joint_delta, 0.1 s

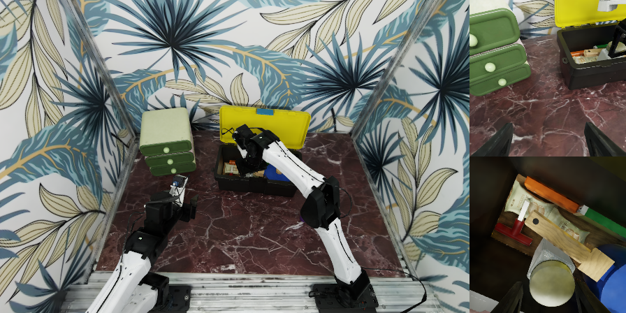R joints 37 136 137 -76 5 15, 422 -2 136, 24 8 -97, 36 -93 1, 54. L joints -16 43 28 -13 -2 2, 284 226 188, 84 -23 -49, -28 -96 -4, 72. Camera -102 68 904, 61 -2 -79, -1 -100 1

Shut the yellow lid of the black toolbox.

R495424494499479521499 L500500500500500500501
